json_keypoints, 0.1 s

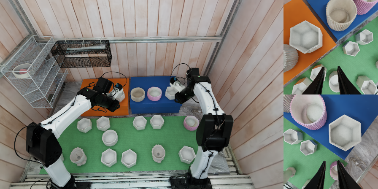R 424 -285 177, 32 26 -91, 58 -81 -3, 30. L 390 81 181, 38 -32 -87, -61 -79 2, 29. Camera -120 -64 885, 64 -1 -77, -3 -100 -1
{"right": {"points": [384.6, -316.5, 285.7, 409.1, -264.8, 177.3, 438.0, -305.2, 175.9]}, "left": {"points": [343.6, 119.1, 284.6, 374.8, 61.4, 181.2, 404.5, 100.2, 180.0]}}

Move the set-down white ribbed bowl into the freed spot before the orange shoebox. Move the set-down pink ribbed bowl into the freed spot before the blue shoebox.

{"right": {"points": [353.8, -331.8, 277.8, 381.0, -277.1, 171.5, 411.6, -316.9, 170.8]}, "left": {"points": [311.7, 119.4, 261.6, 347.7, 63.9, 158.5, 375.7, 104.7, 158.2]}}
